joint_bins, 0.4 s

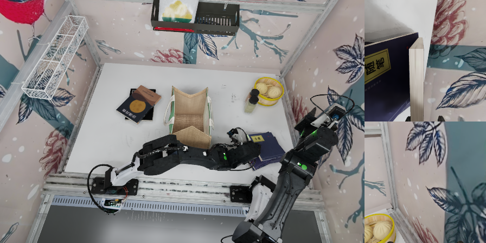R joints -34 31 37 -6 0 0, 230 -464 331, 83 -56 -3, -56 -83 0, 50. L joints -80 132 97 10 -22 -95, 185 -309 112, 53 -74 -42, 17 -40 90, 20. Camera -147 23 889, 49 0 -87, 5 -100 3

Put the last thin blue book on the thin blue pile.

128 128 128 128 128 128 137 129 142 146 91 131 125 118
